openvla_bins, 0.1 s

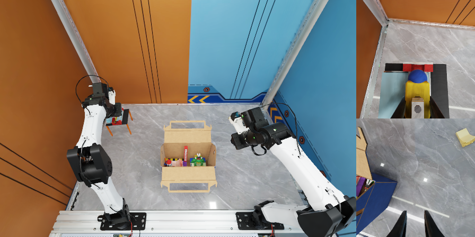R 260 100 752, -15 21 96, 94 -27 21, 26. L -333 -34 887, -4 9 100, 100 -8 4, 28. Camera 875, -1 -65 -76

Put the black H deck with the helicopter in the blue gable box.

128 128 128 128 128 128 71 132 126 115 129 132 132 59
